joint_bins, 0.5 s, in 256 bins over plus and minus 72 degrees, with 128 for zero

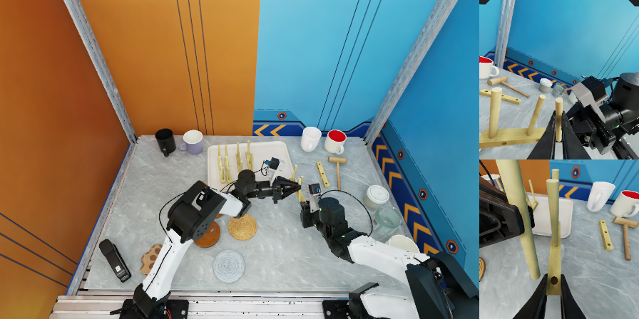R joints 23 73 21 20 8 4, 327 -187 89, 83 21 -52, 26 -97 1, 18. L joints -39 134 75 69 49 -32, 357 -149 160, 3 -99 11, -91 2 41, 8. Camera -129 51 874, 65 0 -76, 0 -100 0

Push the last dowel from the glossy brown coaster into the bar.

128 128 128 128 128 128 0 126 131 135 122 127 130 0
